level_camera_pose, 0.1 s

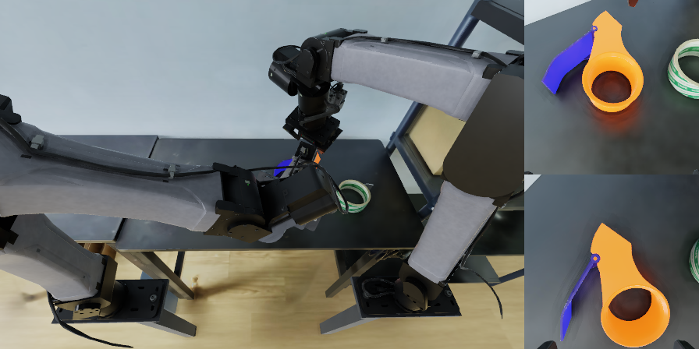R 131 397 422, 19 95 26, 75 3 -66, 69. L 77 412 279, 35 62 70, 89 3 -46, 92. Camera 551, 1 78 62, 100 -2 0
R533599355519595526575503434069 L519603320535562570589503454092

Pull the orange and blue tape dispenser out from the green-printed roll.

R533598353519596521575499434070 L527603319538556574588502453092
